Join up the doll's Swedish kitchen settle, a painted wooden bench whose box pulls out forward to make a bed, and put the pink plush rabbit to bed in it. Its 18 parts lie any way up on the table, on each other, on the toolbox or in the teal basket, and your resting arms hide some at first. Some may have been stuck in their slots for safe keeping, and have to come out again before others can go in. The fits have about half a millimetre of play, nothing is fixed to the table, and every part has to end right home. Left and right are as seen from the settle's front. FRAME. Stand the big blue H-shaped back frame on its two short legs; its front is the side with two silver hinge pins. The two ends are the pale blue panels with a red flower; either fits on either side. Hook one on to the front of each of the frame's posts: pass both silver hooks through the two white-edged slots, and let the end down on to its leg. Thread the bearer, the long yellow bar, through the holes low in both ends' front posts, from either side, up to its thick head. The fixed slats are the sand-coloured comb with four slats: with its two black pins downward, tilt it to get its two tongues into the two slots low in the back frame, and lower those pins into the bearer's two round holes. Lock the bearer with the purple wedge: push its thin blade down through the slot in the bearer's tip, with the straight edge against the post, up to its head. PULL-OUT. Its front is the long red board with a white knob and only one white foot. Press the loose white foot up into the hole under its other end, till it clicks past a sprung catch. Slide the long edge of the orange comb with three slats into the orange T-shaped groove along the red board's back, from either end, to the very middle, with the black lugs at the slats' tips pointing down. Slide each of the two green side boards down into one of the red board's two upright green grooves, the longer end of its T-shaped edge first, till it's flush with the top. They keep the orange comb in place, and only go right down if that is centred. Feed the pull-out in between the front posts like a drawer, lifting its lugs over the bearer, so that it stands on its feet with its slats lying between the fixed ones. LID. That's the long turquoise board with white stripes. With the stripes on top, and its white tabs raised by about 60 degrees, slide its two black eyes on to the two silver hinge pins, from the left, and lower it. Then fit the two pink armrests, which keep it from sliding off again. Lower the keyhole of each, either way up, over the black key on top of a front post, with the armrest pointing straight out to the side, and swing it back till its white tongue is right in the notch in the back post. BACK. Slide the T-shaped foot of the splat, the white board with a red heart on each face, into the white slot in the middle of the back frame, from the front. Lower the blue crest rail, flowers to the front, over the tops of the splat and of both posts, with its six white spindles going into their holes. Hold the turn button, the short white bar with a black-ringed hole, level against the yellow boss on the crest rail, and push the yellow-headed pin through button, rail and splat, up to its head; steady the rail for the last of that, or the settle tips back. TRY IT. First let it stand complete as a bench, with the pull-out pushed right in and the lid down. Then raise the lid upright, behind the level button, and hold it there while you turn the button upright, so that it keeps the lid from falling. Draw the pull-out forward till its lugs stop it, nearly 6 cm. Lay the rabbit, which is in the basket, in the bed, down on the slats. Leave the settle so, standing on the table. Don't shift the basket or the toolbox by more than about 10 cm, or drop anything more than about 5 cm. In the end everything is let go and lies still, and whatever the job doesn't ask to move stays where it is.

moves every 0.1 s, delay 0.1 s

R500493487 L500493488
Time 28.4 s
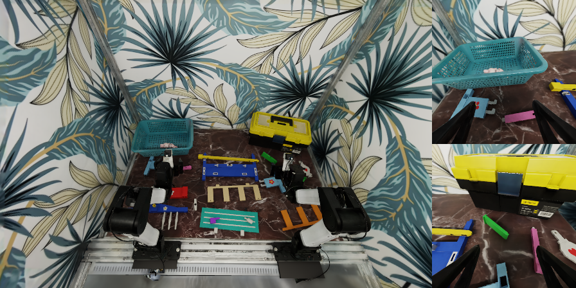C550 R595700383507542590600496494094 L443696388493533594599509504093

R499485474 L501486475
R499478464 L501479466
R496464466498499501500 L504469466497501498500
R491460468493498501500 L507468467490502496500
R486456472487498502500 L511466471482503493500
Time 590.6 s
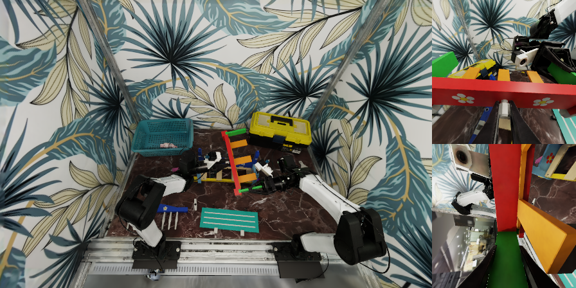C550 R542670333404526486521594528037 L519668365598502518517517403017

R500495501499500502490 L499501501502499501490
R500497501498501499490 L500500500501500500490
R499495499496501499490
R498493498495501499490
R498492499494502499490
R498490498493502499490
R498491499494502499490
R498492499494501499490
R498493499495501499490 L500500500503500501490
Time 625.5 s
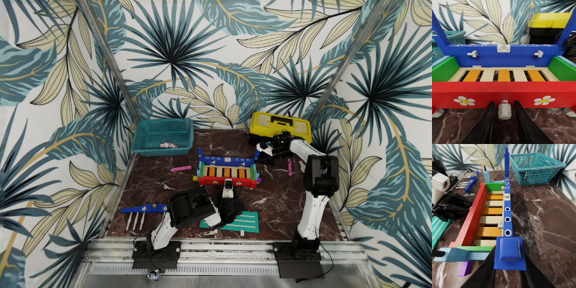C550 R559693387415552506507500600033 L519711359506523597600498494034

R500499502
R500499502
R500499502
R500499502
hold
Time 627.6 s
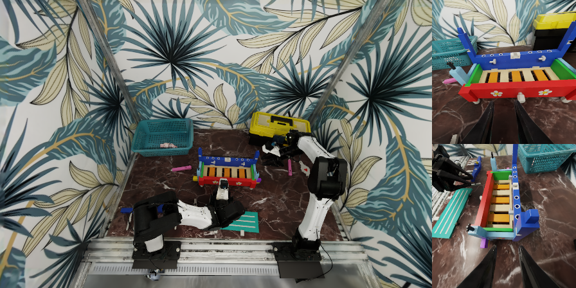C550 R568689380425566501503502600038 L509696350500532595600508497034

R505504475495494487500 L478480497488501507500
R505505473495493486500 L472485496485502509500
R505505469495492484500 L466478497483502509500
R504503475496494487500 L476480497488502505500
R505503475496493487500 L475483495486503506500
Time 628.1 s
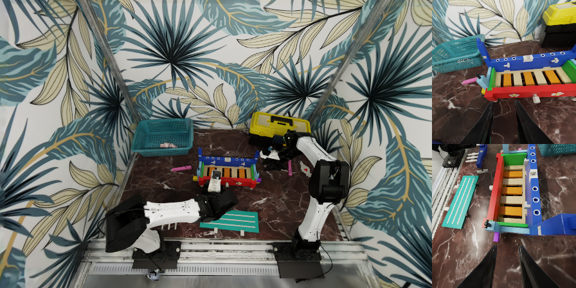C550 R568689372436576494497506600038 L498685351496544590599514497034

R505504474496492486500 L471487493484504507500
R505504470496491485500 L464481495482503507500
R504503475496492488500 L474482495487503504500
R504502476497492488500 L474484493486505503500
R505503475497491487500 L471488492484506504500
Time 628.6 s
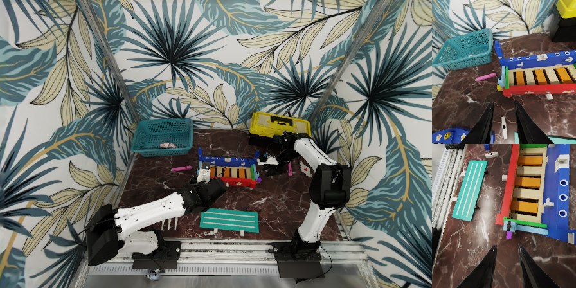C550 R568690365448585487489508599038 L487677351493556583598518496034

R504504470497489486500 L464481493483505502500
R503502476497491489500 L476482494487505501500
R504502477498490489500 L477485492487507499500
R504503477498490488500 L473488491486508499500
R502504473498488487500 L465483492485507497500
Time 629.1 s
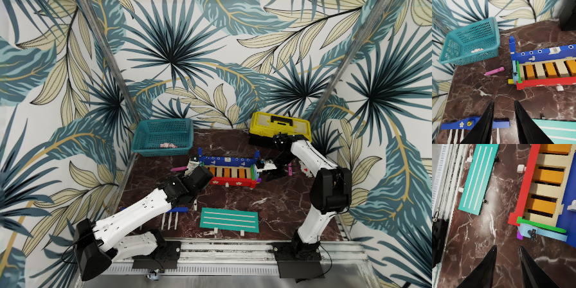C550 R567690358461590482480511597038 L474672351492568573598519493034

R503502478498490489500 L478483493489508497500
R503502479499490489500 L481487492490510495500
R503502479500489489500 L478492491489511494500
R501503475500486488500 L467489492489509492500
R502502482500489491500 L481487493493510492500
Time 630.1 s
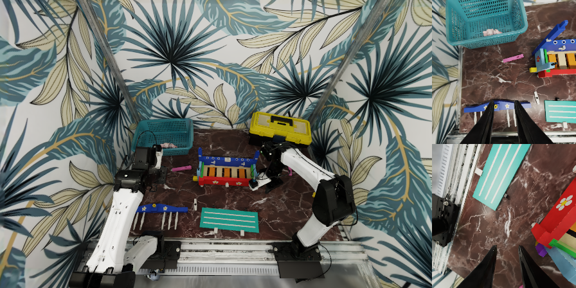C550 R562692343487597478456514589038 L441667350500583556600504494034

R502504481504484488500 L519499498501515494500
R499506476506479487500 L515499499501510495500
R500505476507477487500 L512499499501507497500
R500506479508477488500 L510499499501506497500
R500506482509477488500 L507499499501504498500
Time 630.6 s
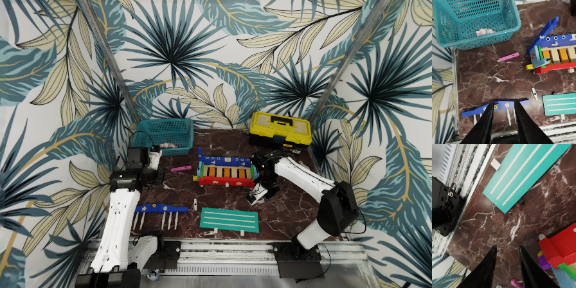C550 R559693333503598483438515577038 L442667349509583555599500484034

R497508482509477490500 L505499499501503498500
R494509482510476492500 L502498500
R488511481509476495500 L501498500
R483512481509475497500
R478514480507477500500
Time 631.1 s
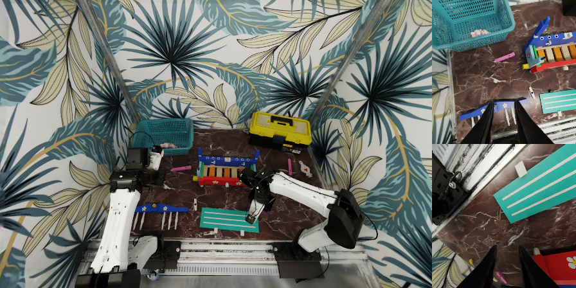C550 R554697322515599496418514555038 L444667349513583554598498480034

R475515479506478502500
R481511485504484502500
R480511484503485504500
R479511483501485505500
R478512479500484505500
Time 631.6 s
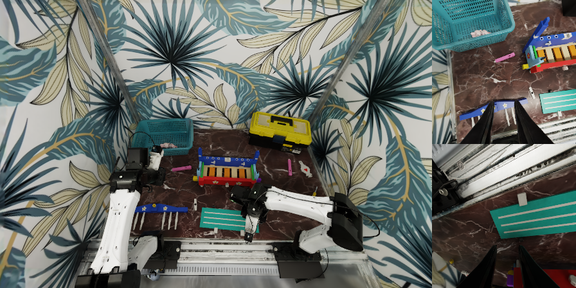C550 R545702313511599504406509533038 L444667349513583555598498480034

R484508486500489504500
R487507488499492504500
R489507488498493503500
R489507486498492503500
R490506486498493502500
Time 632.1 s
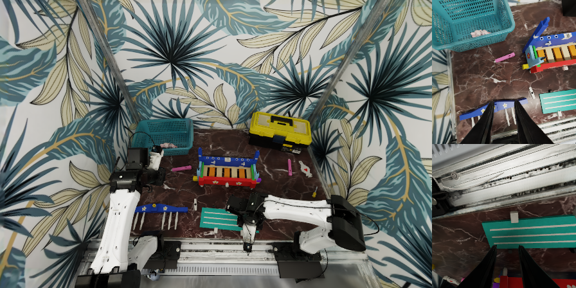C550 R539705307504600505402503520038 L444667349513583555598498480034

R492505489498494502500
R494505491498495501500
R495505492498495501500
R495505491498495500500
R495505491498495500500
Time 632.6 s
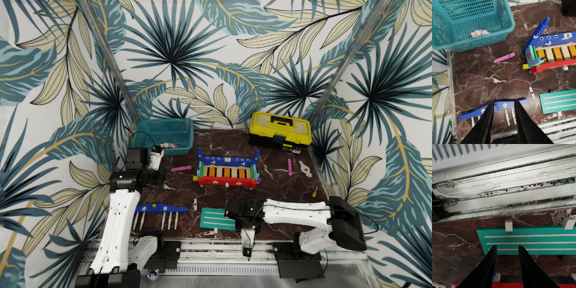C550 R536706303500600503401500514038 L444667349513583555598498480034

R496505492499496500500
R499505495499497499500
R501505497499498498500
R501504498
R501504499
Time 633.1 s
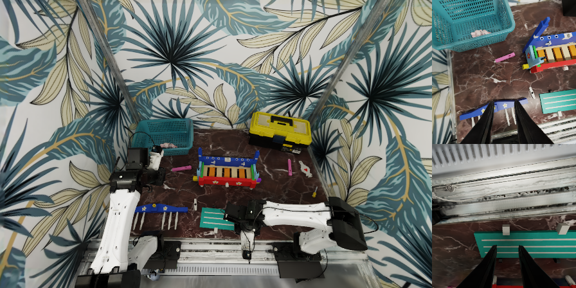C550 R535706301498600503401498511038 L444667349513583555598498480034

R501504499
R501504499
R501503499
hold
hold
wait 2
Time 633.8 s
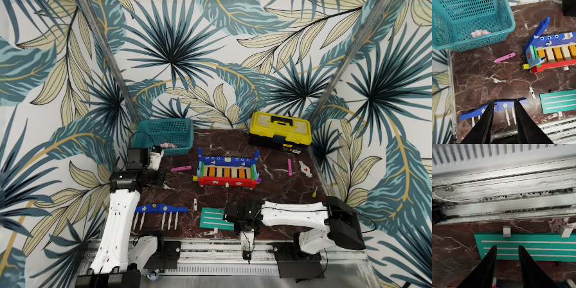C550 R535707301500600502401500510038 L444667349513583555598498480034

R500509500500499500500
R500517499
R500522499
R499517500
R497513501501500503500
R496511501501500503500
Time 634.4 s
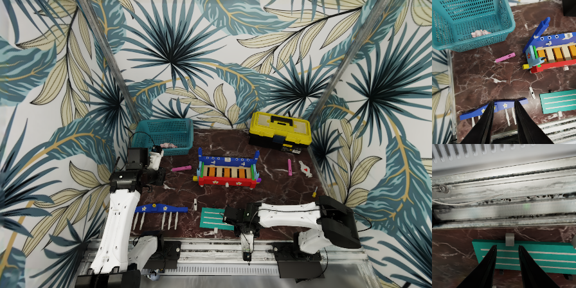C550 R536713301502600501400501509038 L444667349513583555598498480034

R498512501
R497511501
R498511500
R498508500
R499508500
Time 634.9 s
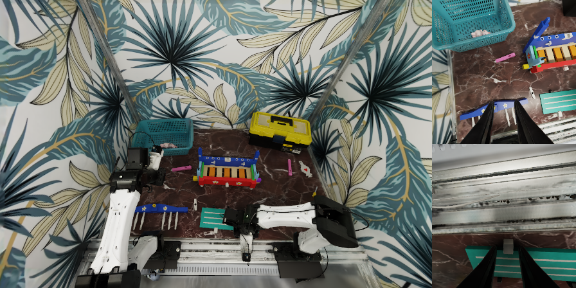C550 R536717300500600502400500509038 L444667349513583555598498480034

R499508500
R500507500
R500505500
R499503501
R500502500
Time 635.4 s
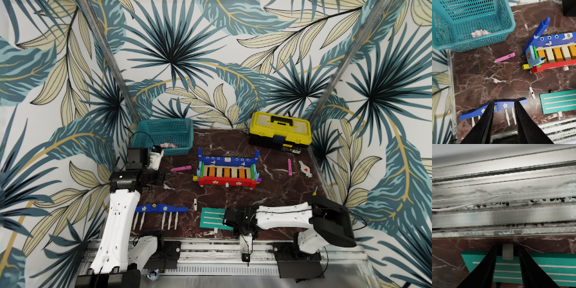C550 R535719300500600502400500509038 L444667349513583555598498480034

R501502500
hold
hold
hold
R500500500500501500462
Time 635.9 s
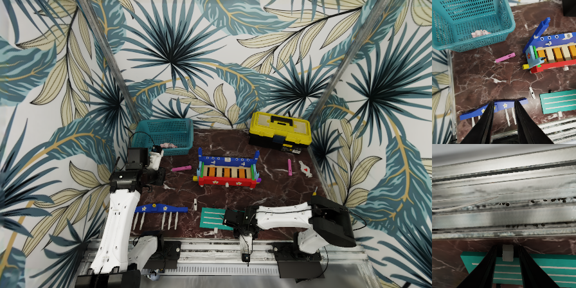C550 R536720300500600502400499509038 L444667349513583555598498480034

R500500501500501500462
R500500501500500500484
R500500500500500500486
R500500500500500500486
R500500500500500500486
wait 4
R500491500 L514496498502505505500
R500483500 L528491496504510509500
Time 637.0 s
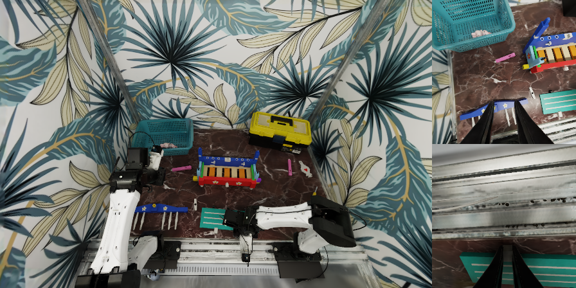C550 R535720300499600502400499509016 L444667349512583555598499480034

R500483500 L526491496504509509500
R500475500 L523488496506507510500
R498470501 L522488496508506512500
R496473501 L519491496506506510500
R491469510498504506490 L518490497508505509500
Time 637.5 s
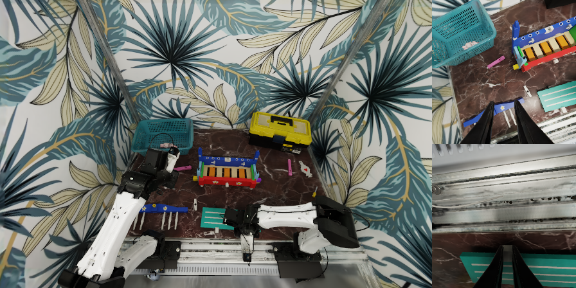C550 R536715300501600501400501509016 L459664347515581557592510461034

R487466518496509509490 L516488499509504509500
R485465520495509510490 L520488498509505508500
R482462523495509513490 L522486498511506507500
R482461521494508514490 L523486500512505507500
R483464518494508513490 L521488500511505507500
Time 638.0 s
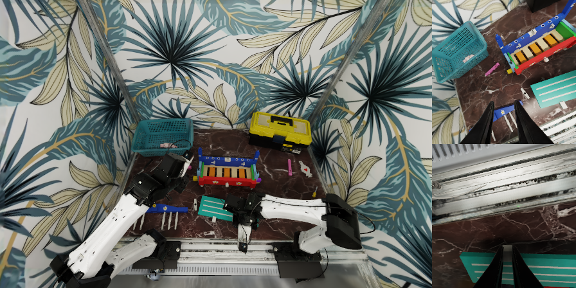C550 R532706307492600497402493520016 L469660344516576563584523452034

R481461519495508514490 L523487501512505506500
R480458520494508515490 L524487502513505505500
R482460519495507514490 L524487501513505504500
R481459521495507515490 L525487501513506503500
R481460520495507515490 L526486502514506502500
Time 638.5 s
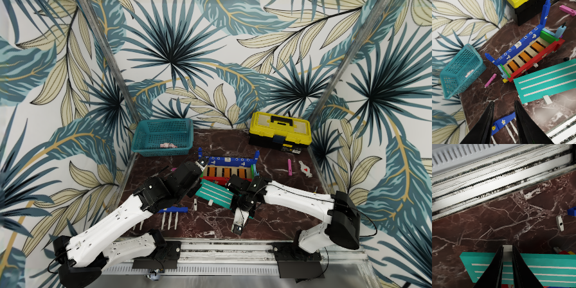C550 R527694316477597493408480534016 L481656342521568570576534444034

R481462519495507514490 L526488502513506502500
R480462522496507515490 L516493503510503502500
R479463521495507514490 L505498504506500503500
R480464521495508514490 L499501504504499503500
R484472515496506511490 L498504503502499504500
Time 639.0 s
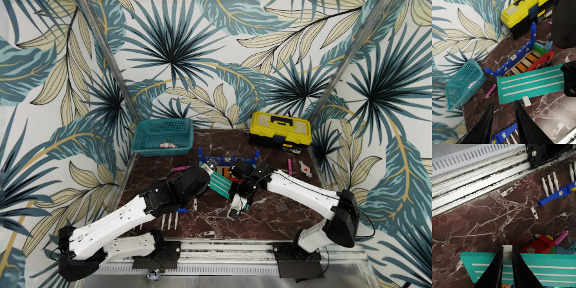C550 R521682325461592491416468544016 L489651342527559576573539444034

R487475511497505510490 L498505502502499504500
R488477510497504509490 L498506501501499504500
R487475513498505510490 L499506501501500503500
R487476513499505510490 L499505500
R488478511499504509490 L499503500
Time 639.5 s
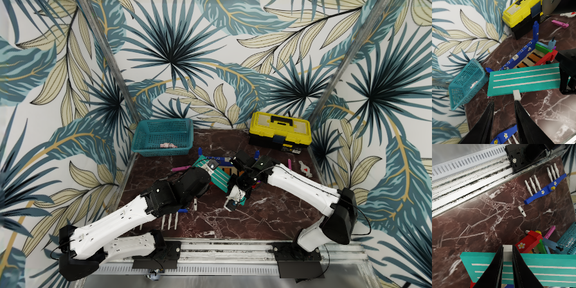C550 R518676329453588491421463549016 L489652342525558577572542445034

R489480510500503508490
R489480511500503508490
R490481511500503507490
R490481511500503507490
R491482510500503507490
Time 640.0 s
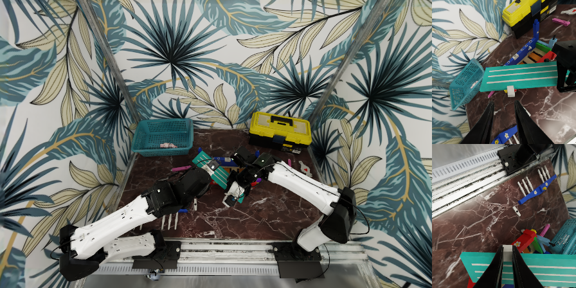C550 R516673331449585491425460552016 L489652342525558577571543445034

R493484507500503506490
R494486506501502505490
R494486506501502505490
R494487506501501505490
R494487506501501505490
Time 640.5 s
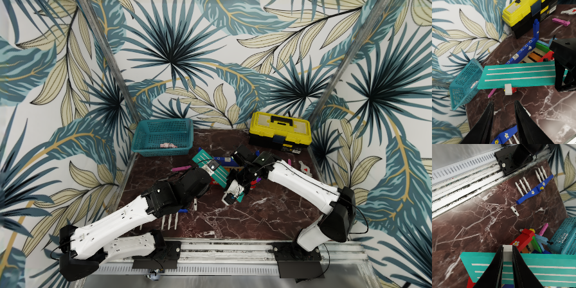C550 R516672332447585491426460554016 L489652342525558577571543445034

R495489505501501504490
R497494503501501503490
R498497502
R499498501
hold
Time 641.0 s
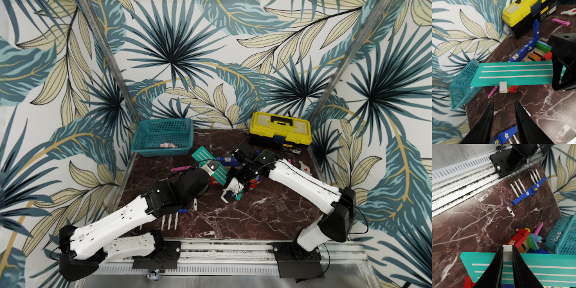C550 R514669333444583492428457554016 L489652342525558578571543445034

hold
hold
hold
L501506508
L501510515499499499500
L502512518
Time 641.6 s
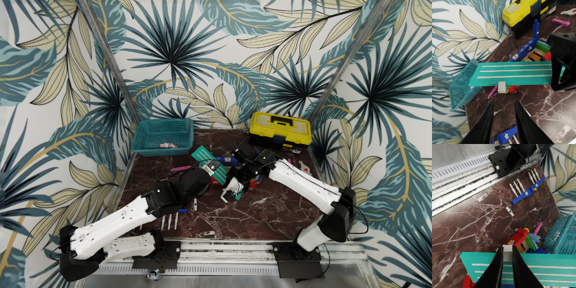C550 R514669334444582492428456554016 L488653343524558578572543445034

L505508514
L509507511500502498500
L509507510
L507507511
L506507511
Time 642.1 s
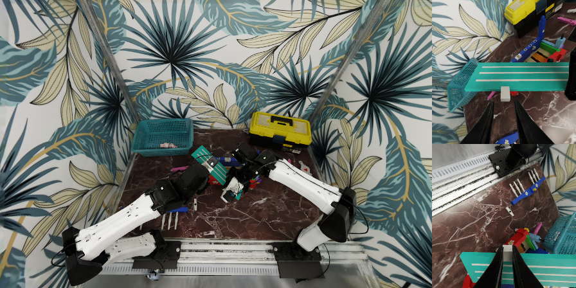C550 R514669334444582493428456554016 L488657348524558578573542446034

L506506510
L506505507
L506505507
L506506508
L505506507
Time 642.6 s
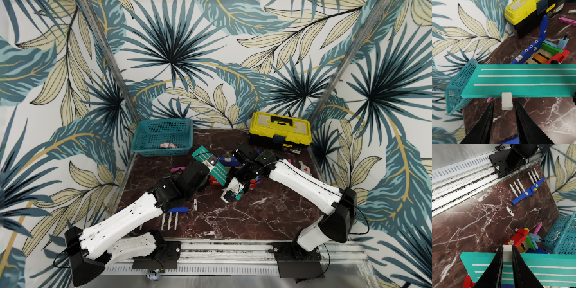C550 R514669333444582493428456554016 L489658351524557578573542446034

L505505504
L504503502
L503502502
L503503502
L503503502
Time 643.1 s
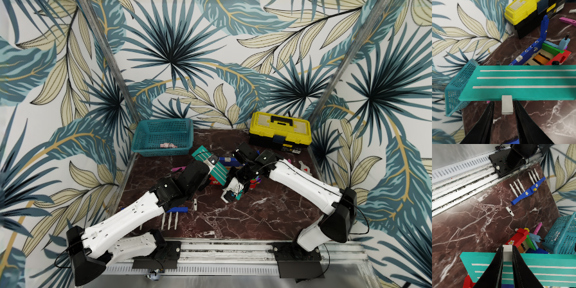C550 R514669333444582493428456554016 L490659352525557578573542446034

L502503502
L502502501
hold
hold
L500500500500500500466
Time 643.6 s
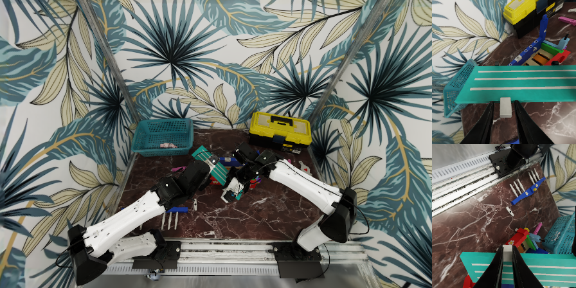C550 R514669333444582493428456554016 L490659352525558577573542445034

L500499500500500500466
L499499500500500500486
L499499500500500500486
L499499500500500500486
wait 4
R500501500500500499516
R500501500500500499516
R500501500500500499514
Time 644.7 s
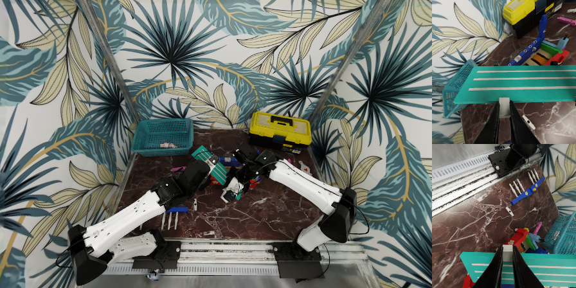C550 R514669334443582493429456554023 L490660352526558577572541445016

hold
hold
hold
L501498500
L501498500
hold
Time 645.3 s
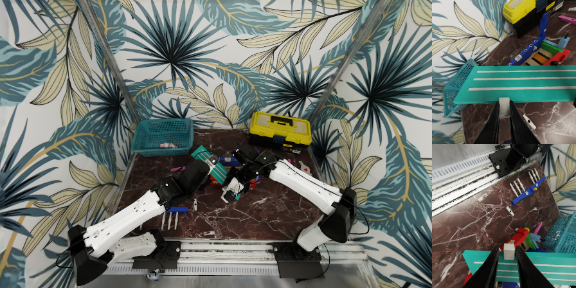C550 R515669334444583493429456554030 L490660352525559577572542445016

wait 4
R503494502
R508488502
R511484502
R513483502
R514482500
R515481498
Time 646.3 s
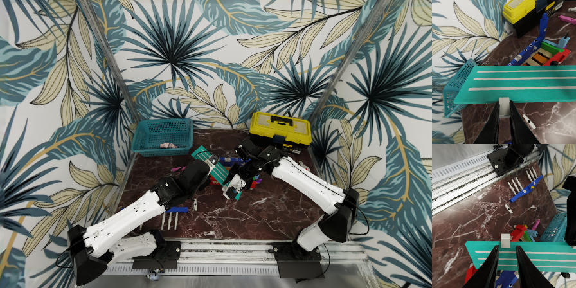C550 R517664336444583495429456555030 L490660352525559577572541445016

R518468495501504504510 L498484499500497493490
R522454493504511507510 L495470498499494487490
R524447491505515510505 L495466499496491483490
R524445493505519511500 L494472500493490482490
R519460497502517508500 L495487499491491487490
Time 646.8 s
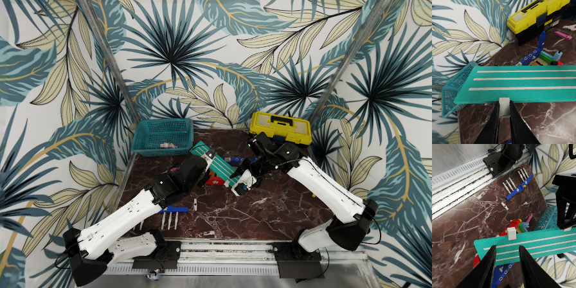C550 R524650334439579504437449559040 L490650353529555578579532448016

R518469501499519506500 L499502502486490490490
R519471502498522506500 L503510506482489491490
R522470503497525507500 L505515510480487491490
R524467503497526509500 L505518510479486491490
R522471506496527509500 L505522509478485492490
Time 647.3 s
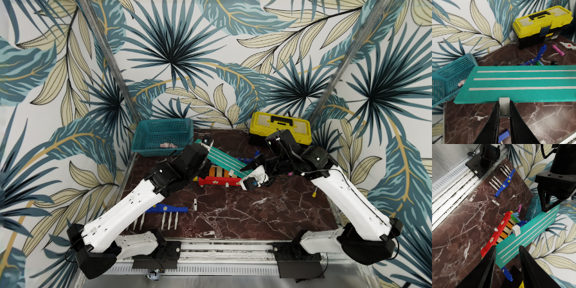C550 R532637333435574520458443571040 L491646356528562573589513455016

R520477508494527509500 L505525510477485493490
R517483511492527508500 L505530510477484495490
R516485513491527508500 L505534510477484496490
R515487515490527508500 L505540510476484498490
R514489516490526508500 L504544510476484500490
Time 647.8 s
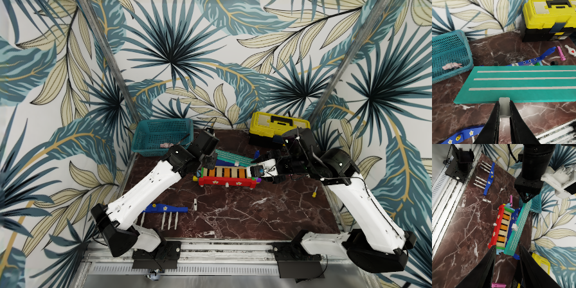C550 R538630335438570535487447584040 L496652362521577561595497470016

R513492517490526508500 L503549509477485502490
R512494519490526508500 L503551507477486504490
R511497520489526508500 L501553506478486505490
R510498521489525508500 L500552505479487506490
R506498517492519506500 L497540501484490505490
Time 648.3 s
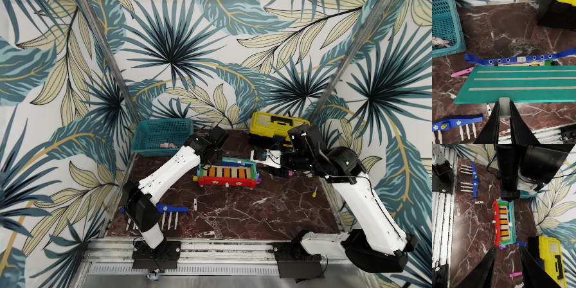C550 R543628340445571544518458589040 L500669368511590542599494487016

R507498517493519506500 L495525497489493504490
R508498518492521507500 L494512494493495503490
R510498521491524508500 L494506495495497502490
R510499523491525508500 L494508495496498503490
R510501523491526508500 L493510495495498503490
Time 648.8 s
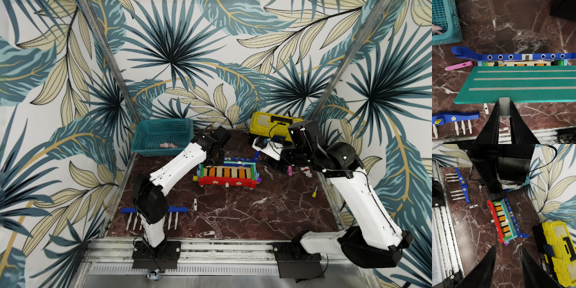C550 R546628346452573549542470586040 L500674369507593535600495494016

R510502523491526508500 L493510495495498503490
R510503525491526508500 L493510495496498503490
R510504526491526508500 L495509497497499503490
R510507527491526507500 L497507497498499502490
R509510528491526507500 L498506498
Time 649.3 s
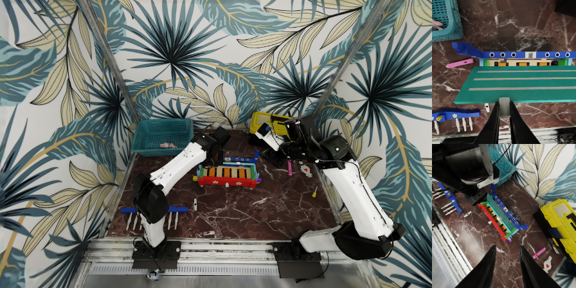C550 R550630353462576552568484572040 L499675368505594533600496495016

R509513529490526506500 L498504499
R509516531490527506500 L499502499
R508520532490526505500
R508524532490526504500
R507528533490525503500
